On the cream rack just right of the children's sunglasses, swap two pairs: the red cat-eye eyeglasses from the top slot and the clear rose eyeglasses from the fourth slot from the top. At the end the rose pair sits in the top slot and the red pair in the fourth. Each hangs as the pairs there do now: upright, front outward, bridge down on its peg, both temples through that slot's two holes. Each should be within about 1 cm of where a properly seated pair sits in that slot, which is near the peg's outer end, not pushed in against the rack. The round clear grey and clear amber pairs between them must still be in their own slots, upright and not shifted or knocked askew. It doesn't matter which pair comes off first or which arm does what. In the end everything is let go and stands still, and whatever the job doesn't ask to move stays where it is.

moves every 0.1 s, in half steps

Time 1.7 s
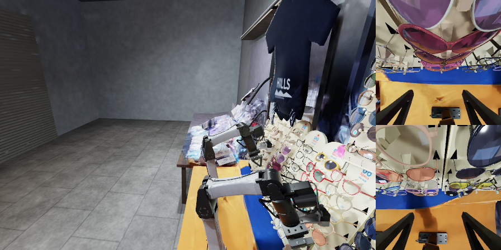C517 R591640368547588493486500401092 L610638503547588491485498401092

R502494500498498496480
R504488500497498492480
R510470501492494481490
R516454500487490471500
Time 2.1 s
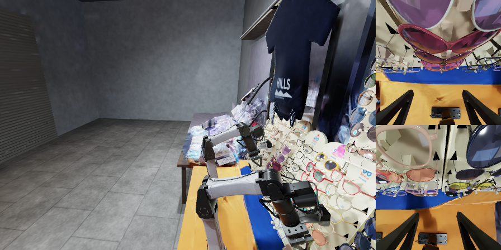C517 R592640368548587493487499401073 L610638503547588491485498401092

R520436502481486460500
R525420503478482450500
R529414505478480446500
R533410506478478444500
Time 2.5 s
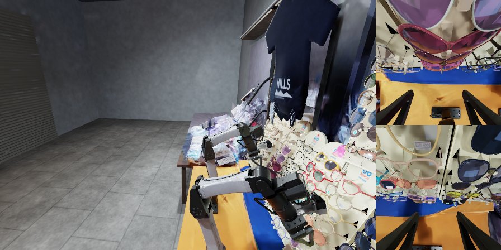C517 R594633368564576488492492401073 L610638503547588491485498401092

R537408506478476444500
R537406504477476442500
R537402506475476442500
R535398508475476440500
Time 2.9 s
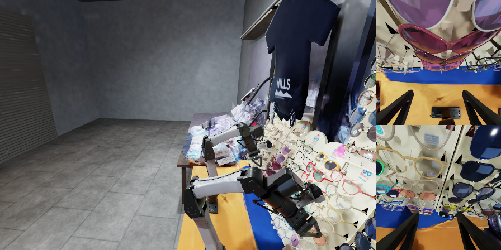C517 R598626367578561488497485401073 L610638503547588491485498401092

R533392510475476438500
R531390509475476438500
R529388511473476437500
R527384511471476437500
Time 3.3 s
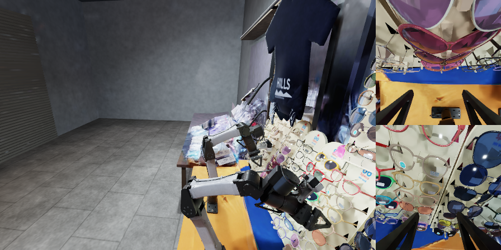C517 R603616366592539491501476403073 L610638503547588491485498401092

R526384513471476437500
R522378514471476435500
R518378516471476435500
R514378519469476435500
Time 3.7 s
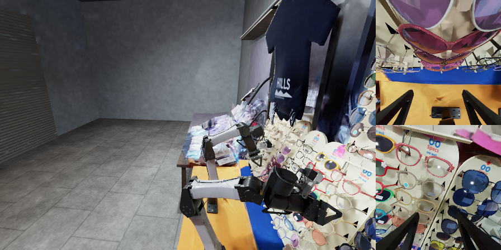C517 R609607365599516497502467406073 L610638503547588491485498401092

R514384521471478441500
R516394520472480449500
R524418517480484466500
R532444515486488479500
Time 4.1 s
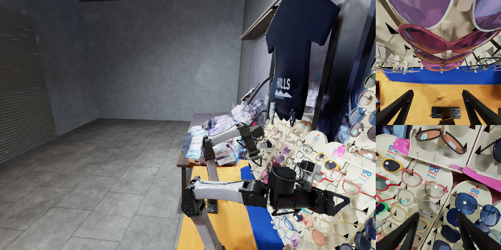C517 R614598365600498503502459409073 L610638503547588491485498401092

R526454513489492487500
R516450518489494487500
R506446521489496487500
R508452517491498489500
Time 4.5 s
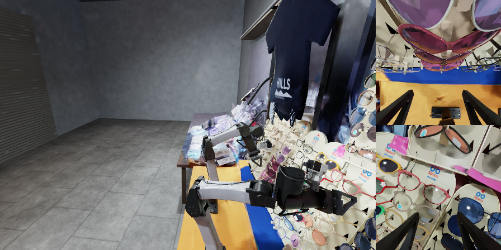C517 R618597366600499506505458409073 L610638503547588491485498401092

R509460511491498493500
R507468505493500495500
R506472503494502497500
R507478507
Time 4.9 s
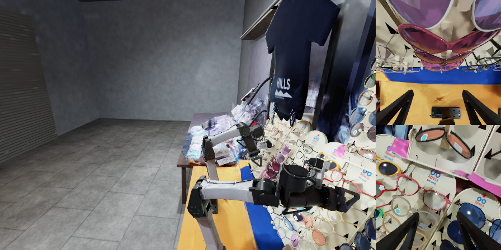C517 R621595367600498508506456410073 L610638503547588491485498401092

R505478506
R500480504
R496478502
R494476503
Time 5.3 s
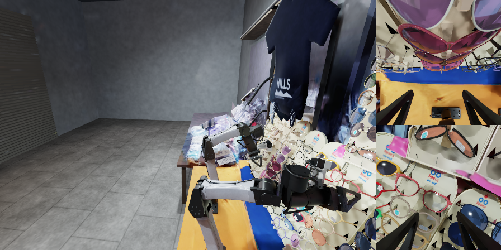C517 R622595367600499508506456410073 L610638503547588491485498401092

R494476503
R494476505
R494476505
R494476505
R494476505
R494476505
R494478503
R496488500
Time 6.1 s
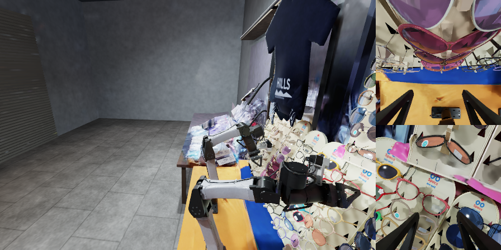C517 R621592368600497507505455411073 L610638503547588491485498401092

hold
hold
hold
R506500501502502504500
R513500505505502508500
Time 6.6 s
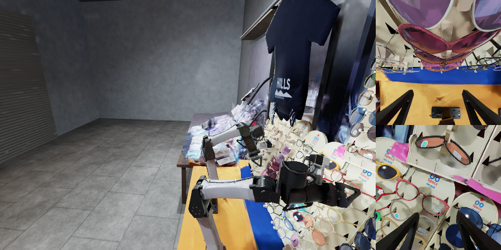C517 R621592368600497507505455411073 L610638503547588491485498401092

R519500506505504509500
R523506504505506509500
R522510502507506511500
R516510498505506509500
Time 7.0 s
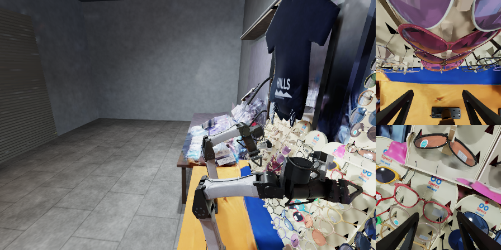C517 R625592370600501506505456410073 L610638503547588491485498401092

R513508494505504508500
R513508494503504508500
R514508496503502506500
R514508498
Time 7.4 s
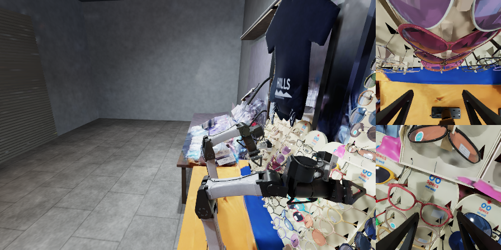C517 R627592369600504504505457410073 L610638503547588491485498401092

R510508499502500504500
R506502499
R504500500
hold
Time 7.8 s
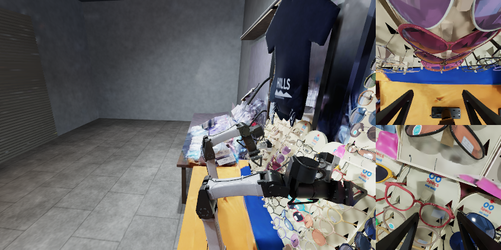C517 R627593369600506504506458410073 L610638503547588491485498401092

hold
R502498500502500500495
R502498500502500500495
R502498500502500500490
R502500500502500500490
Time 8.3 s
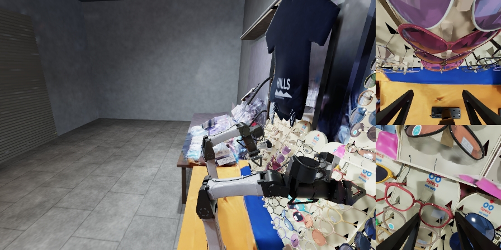C517 R627593369600506504506458410063 L610638503547588491485498401092

R502500500502500500490
R502500500502500500490
R502500500502500500495
R502500500502500500495
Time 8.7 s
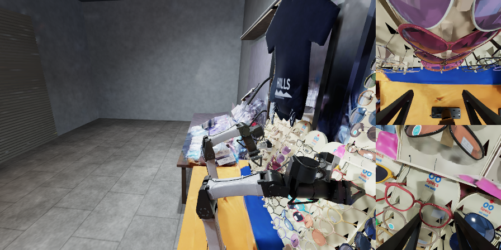C517 R627593369600506504506458410060 L610638503547588491485498401092

R504498500502500502495
R504498500502498502505
R506494499502498504500
R504492502503498506500
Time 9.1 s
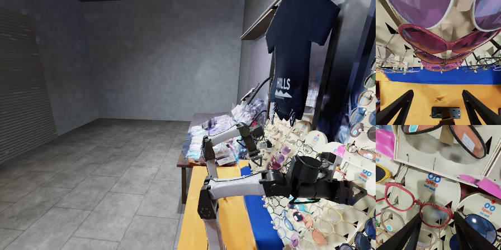C517 R628593369600507504506458409060 L610638503547588491485498401092

R504486502503498508500
R502488502503496510500
R500494504503496510500
R498502504503496508500
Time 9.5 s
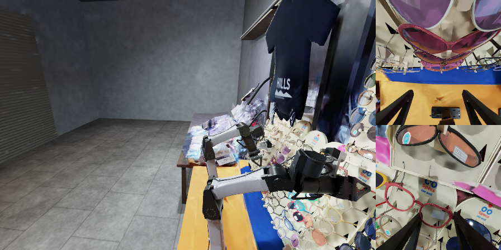C517 R629590368599510504507459409060 L610638503547588491485498401092

R498508504503496506500
R498506504
hold
hold
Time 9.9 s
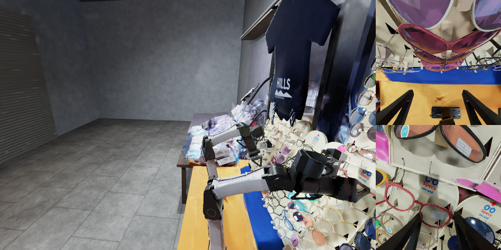C517 R629591368599512504509460409060 L610638503547588491485498401092

R498496502
R498496502
R498496502
R498496502
R498496502
R498496502
R498496502
R498496502
R498496502
R498496504
R500498504
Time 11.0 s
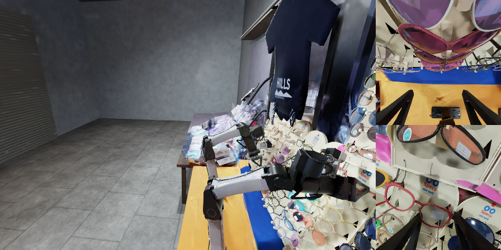C517 R629590369599512505509460409060 L610638503547588491485498401092

hold
hold
hold
R498500500 L499498490502502496494
R496498500 L500498480501502492494
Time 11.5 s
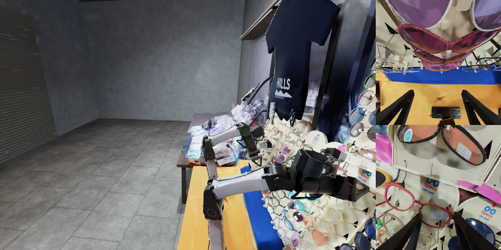C517 R629590369599512505509460409060 L610638502546588491484498401088

R492496501498500500500 L497496452502506480487
R488494503 L497486434504506465489
R482492502 L497474420503504453494
R478490502 L505466421502500445500
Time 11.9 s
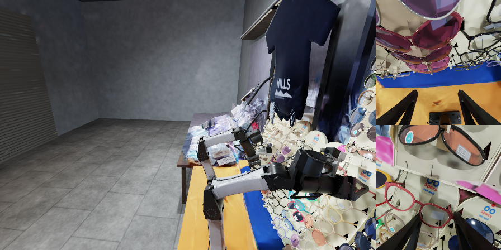C517 R629590369599512505510461409060 L606640490554583487474502404076

R478492502 L516466444501494452500
R470488503496502498500 L522468445499492452500
R462484504496502496500 L526466441498492450500
R458480505495502494500 L520468447499494454500
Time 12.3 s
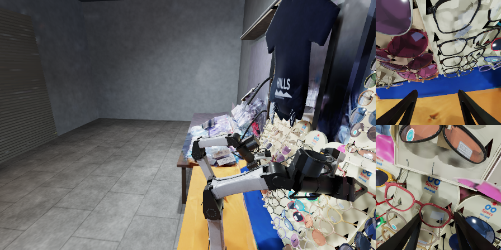C517 R628590369599513505510461408060 L604641477567573486468510406076

R452478503495502492500 L518460444496494450500
R450482504495502492500 L520456441494492446500
R460494502 L516458448492492451500
R462498502 L516456442492492449500
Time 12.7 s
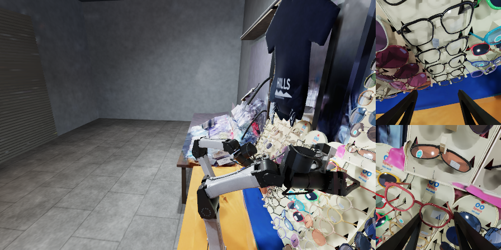C517 R622586370599509505508459409060 L603641466578561483466519408076

R462498502498500498500 L517452440490492447500
R466500502 L514452448490492451500
R462498504 L512450442488494451500
R460494504500500500500 L513450438488494449500
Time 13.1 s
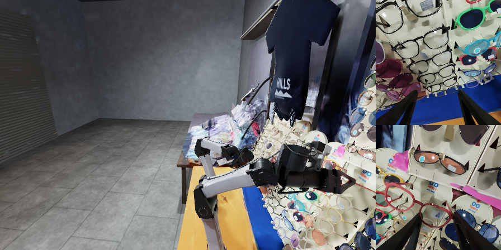C517 R618585370600508505508459409060 L603640456588544481467526409076

R462496504 L509458441491496455500
R458488505 L509460435495496454500
R455480507500500496500 L508458431495498452500
R458476507 L507458439493498456500
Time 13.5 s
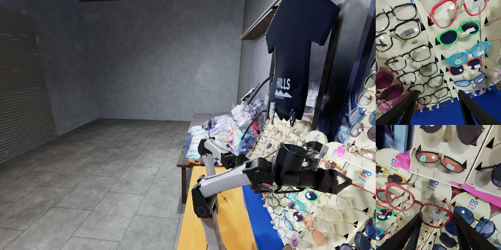C517 R615584370600509505508460409060 L602640444593528477468533411076

R449470510499500494500 L505458435493500456500
R443464510 L502452429493500453500
R445470508 L499456438491500457500
R435466513 L499458434493502456500
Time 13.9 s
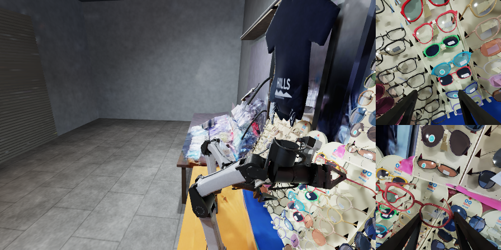C517 R609580370600506504506459409060 L602641432596511474471541413076

R425468514 L496450432491502453500
R431472514 L495450440489504459500
R421472517 L491454437491506457500
R418476521 L489448435489506455500
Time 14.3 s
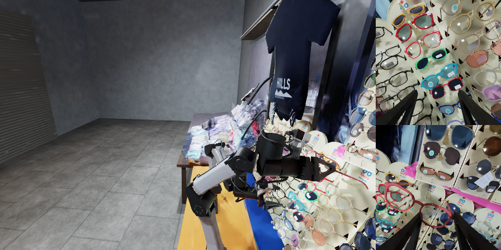C517 R600573370600505503505459409060 L602640420595494471477547415076

R427482516 L487452441489506459500
R430500508502498504500 L485456435491510459500
R437522497503500506500 L482440430489512453500
R447528494503500508500 L482436434485514457500
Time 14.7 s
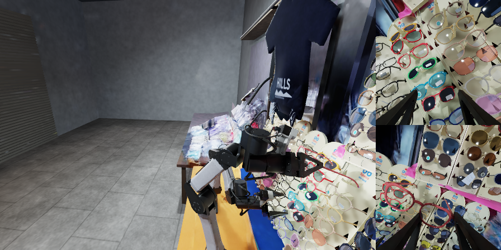C517 R590570368600503500501459409060 L602642411593482468482553417076

R460546488501500508500 L483436438488514461500
R469564477501500508500 L486436449486514467500
R473576461501504508500 L490438449487512469500
R473568459494506505500 L501452454491512477500
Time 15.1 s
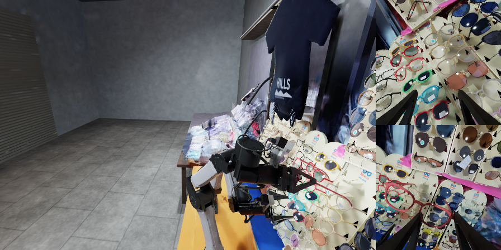C517 R583580361599509493496463407060 L602638401588469464486554417076

R475558460488504501500 L510462461494510485500
R474556463486504500500 L515464468497508490500
R476552464486504500500 L519468474496506496500
R478546468486502500500 L523482475
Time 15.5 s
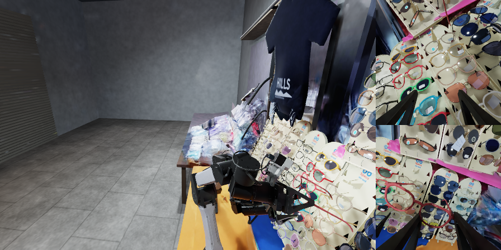C517 R578589352598510486491463408060 L603633399586464464486551415076

R483538476486502500500 L523496473504506504500
R486532481486500500500 L519500474504506504500
R489528487488500499500 L517500474504508504500
R491520493488500499500 L513498476502508502500
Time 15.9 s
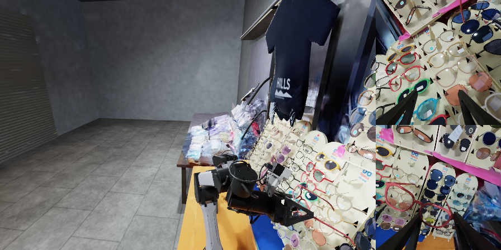C517 R576594348598510483488460409060 L605633397587467464485553416076

R491520495490500499500 L512496479502506502500
R493518495492500499500 L510492481500506500500
R493520495494500499500 L510490481500506500500
R493520493494500501500 L510492483498506500500
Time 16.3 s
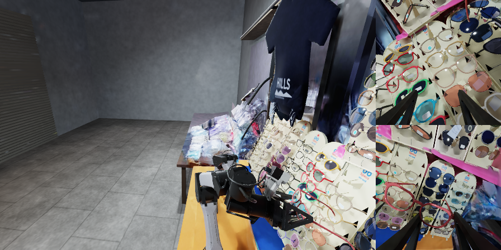C517 R575596346598510482487459410060 L606633397587468463484553417076

R493520493494500501500 L510492483500506500500
R493520493 L510492483500506500500
R496520496 L508492485500506500500
R498516500 L508490485498506500500
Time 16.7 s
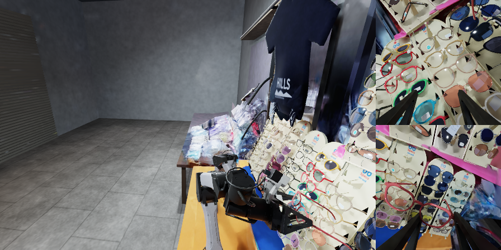C517 R574597345598510481487457410060 L607634396588469463484554417076

R498512502 L506490485498506498500
R498512502 L505488487498506498500
R498512502 L505488487498506498500
R498512502 L505488487498506498500
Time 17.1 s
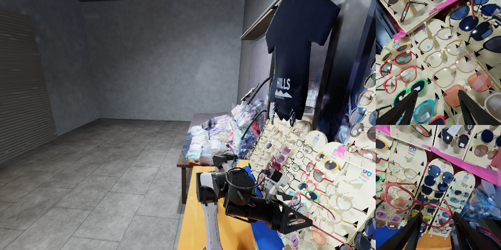C517 R574597345598509481487457411060 L607634396588469463484554417076

R498512502 L505488487498506498500
R498510502 L505486487496506498500
R500504504 L505488487498506498500
L505490489
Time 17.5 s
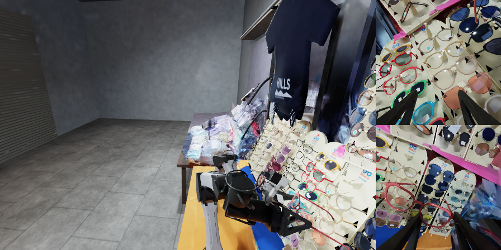C517 R574599345598510481487457411060 L607633396587469462483553417076

L503494490
L503494492
L503492492
L503492492
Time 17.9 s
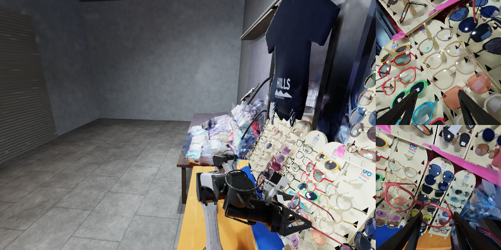C517 R574599345598509481487456411060 L607633396587469462483554417076

L503492492
L503492492
L503492492
L501494494
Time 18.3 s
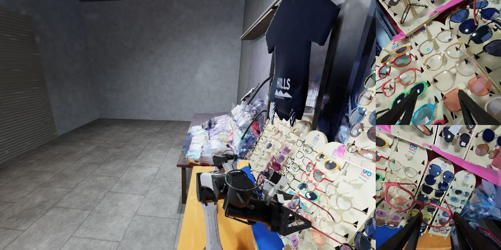C517 R574599345598509481487456411060 L607632395587468461482553417076

L502500496
L502504496
L502504498
L502504498
hold
L500504498
hold
L508504495500500502500
L513502492498502504500
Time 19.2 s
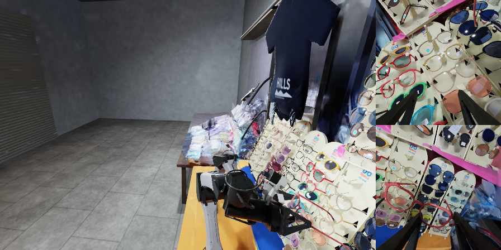C517 R574599345598509481487456411060 L608632395586468461482553417076

L527502487499504508500
L534506482499504512500
L528510483501504512500
L524516481501504512500
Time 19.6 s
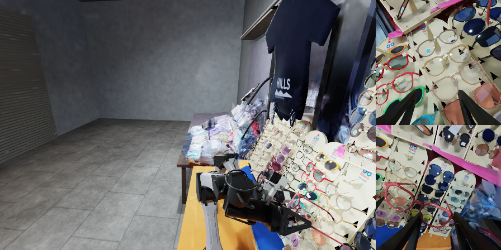C517 R574599345598509481487456411060 L612630394587471461479550416076

L522520481503506510500
L522518483503504510500
L519516486503504508500
L517514488501502508500
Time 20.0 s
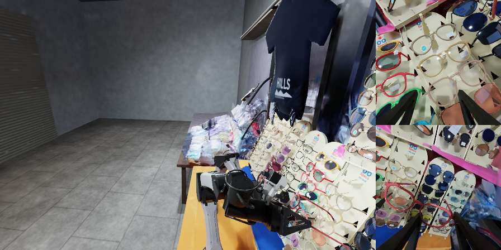C517 R574599345598509481487456411060 L616631392588475459475549416076

L515514490503502508500
L515514492503502508500
L513514494503500506500
L511512495
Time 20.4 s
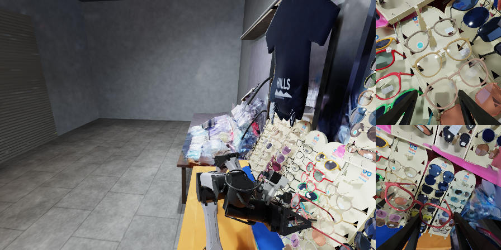C517 R574599345598509481487456411060 L617632392588478459474549417076

L508508495
L504508496
L502506498
L502506498
